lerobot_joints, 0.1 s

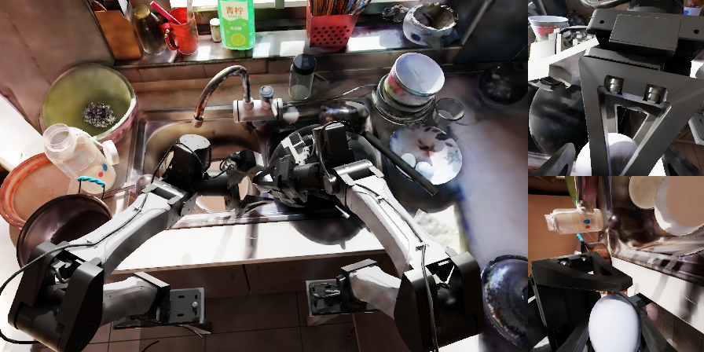R joints 13 66 43 -29 -52 44, 227 -32 177, 17 86 -48, -10 -47 -88, 41. L joints -28 72 37 3 51 25, 227 -35 176, 10 -93 -35, -99 -11 2, 80. Camera -109 -16 859, 46 -3 -89, -6 -100 0
{"right_j1.pos": 13.5, "right_j2.pos": 66.0, "right_j3.pos": 42.6, "right_j4.pos": -29.3, "right_j5.pos": -52.3, "right_j6.pos": 43.6, "right_grip.pos": 45, "left_j1.pos": -28.5, "left_j2.pos": 72.4, "left_j3.pos": 36.7, "left_j4.pos": 3.2, "left_j5.pos": 51.2, "left_j6.pos": 25.5, "left_grip.pos": 87}

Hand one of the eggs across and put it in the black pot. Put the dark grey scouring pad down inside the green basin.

{"right_j1.pos": 13.5, "right_j2.pos": 66.0, "right_j3.pos": 42.6, "right_j4.pos": -29.3, "right_j5.pos": -52.3, "right_j6.pos": 43.6, "right_grip.pos": 37, "left_j1.pos": -28.4, "left_j2.pos": 72.4, "left_j3.pos": 37.0, "left_j4.pos": 3.4, "left_j5.pos": 50.7, "left_j6.pos": 25.4, "left_grip.pos": 79}
